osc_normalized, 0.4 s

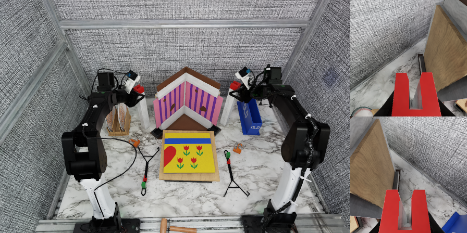R 535 -229 248, 58 64 -49, 73 -68 -2, 40. L 519 226 251, 62 -60 -50, -69 -72 0, 40. Camera -151 66 873, 65 -1 -76, -2 -100 0

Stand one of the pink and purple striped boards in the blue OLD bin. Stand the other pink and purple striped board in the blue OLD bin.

[0.002, 0.000, 0.008, 0.000, -0.006, 0.001, -0.27, 0.004, -0.001, 0.009, -0.002, 0.000, 0.007, -0.26]
